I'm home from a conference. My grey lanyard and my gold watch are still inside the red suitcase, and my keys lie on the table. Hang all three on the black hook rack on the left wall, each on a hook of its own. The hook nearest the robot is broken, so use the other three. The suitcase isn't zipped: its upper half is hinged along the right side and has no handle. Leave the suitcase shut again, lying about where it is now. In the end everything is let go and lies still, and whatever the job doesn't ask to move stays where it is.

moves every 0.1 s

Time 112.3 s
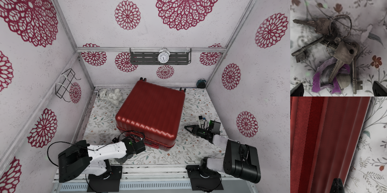C550 R574701350424538553548587506000 L469717310478594527567494574092

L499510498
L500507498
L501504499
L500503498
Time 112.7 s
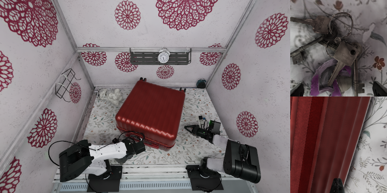C550 R574701350424538553548587506000 L469719311478594527567494574092

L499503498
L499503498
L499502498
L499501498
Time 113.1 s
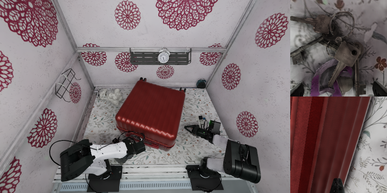C550 R574701350424538553548587506000 L469720310477594526566495575092

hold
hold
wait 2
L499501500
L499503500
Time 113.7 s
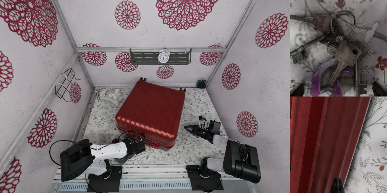C550 R574701350424538553548587506000 L468720310477594526566495575092

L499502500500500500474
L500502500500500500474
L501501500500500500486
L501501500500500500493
